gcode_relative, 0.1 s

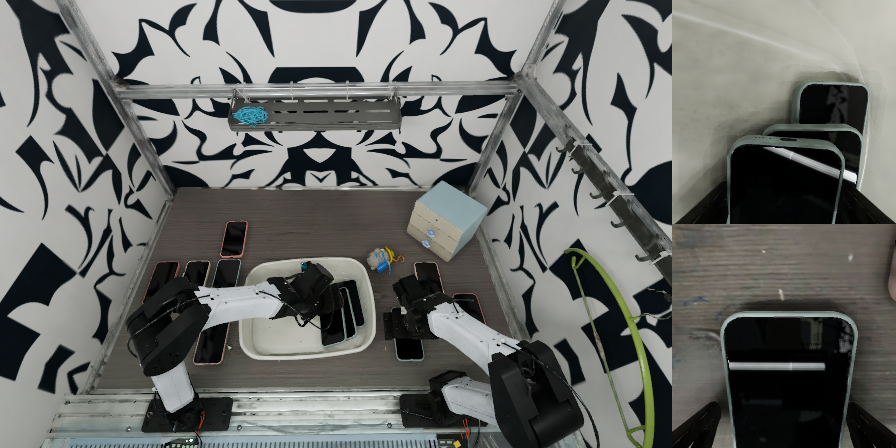R 194 -244 15, 20 0 -98, 0 -100 0, 90. L 262 -32 36, 32 -41 -86, 15 -87 47, 77. Camera -128 -42 885, 63 -1 -78, -2 -100 0

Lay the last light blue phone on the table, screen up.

T1 G91 G1 X0.0 Y0.0 Z0.0 A0.0 B0.0 C0.0 S90.2
T2 G91 G1 X0.0 Y0.0 Z0.0 A-0.1 B-0.1 C0.0 S76.4
